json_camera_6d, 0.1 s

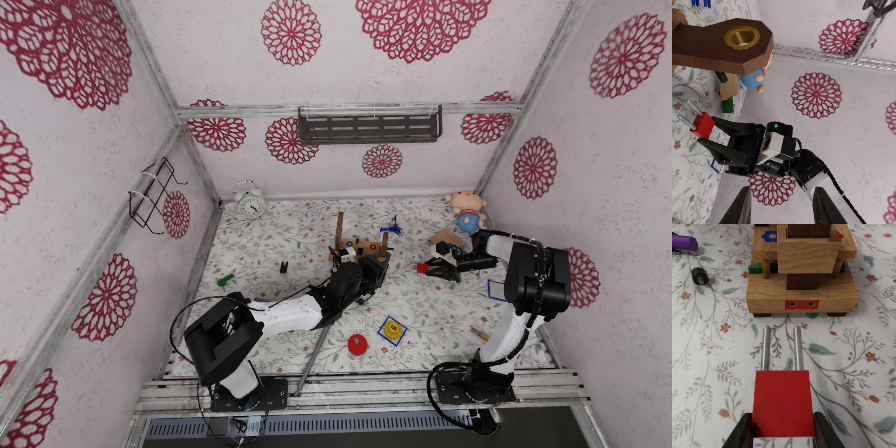R 311 148 928, -82 24 52, 18 -75 64, 32. L 141 104 787, 71 -42 56, 4 -77 -64, 36. Camera 891, -1 -64 -77
{"right": {"position": [0.311, 0.148, 0.928], "rotation": [-0.542, -0.616, -0.572, 0.181, -0.750, 0.636], "gripper": 0.032}, "left": {"position": [0.141, 0.104, 0.787], "rotation": [-0.699, -0.478, 0.532, 0.042, -0.770, -0.637], "gripper": 0.036}}

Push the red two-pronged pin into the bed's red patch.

{"right": {"position": [0.295, 0.148, 0.955], "rotation": [-0.511, -0.623, -0.593, 0.186, -0.753, 0.631], "gripper": 0.000}, "left": {"position": [0.141, 0.104, 0.787], "rotation": [-0.699, -0.478, 0.532, 0.042, -0.770, -0.636], "gripper": 0.036}}
